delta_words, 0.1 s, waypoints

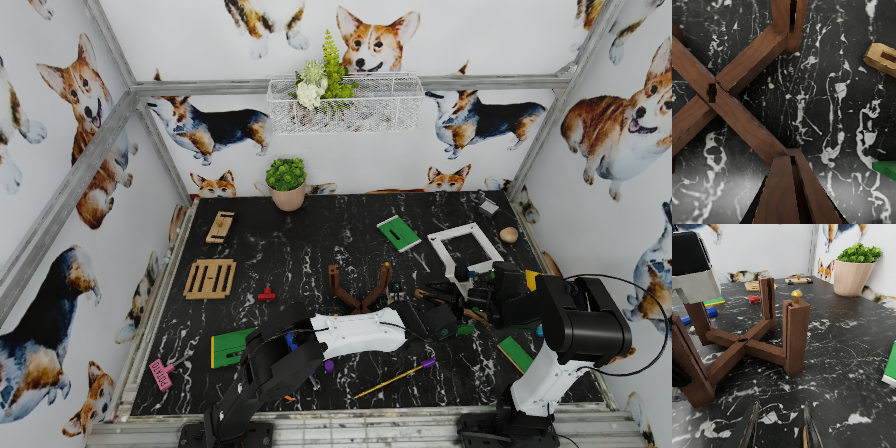R 230 802 446, -93 18 31, 31 1 95, 34. L 128 827 357, -2 86 51, 100 0 5, 26. Camera 891, -1 76 64, 100 1 0

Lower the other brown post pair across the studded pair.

R right 0 tipaway 0 open 1 L down 1 cw 1 open 10
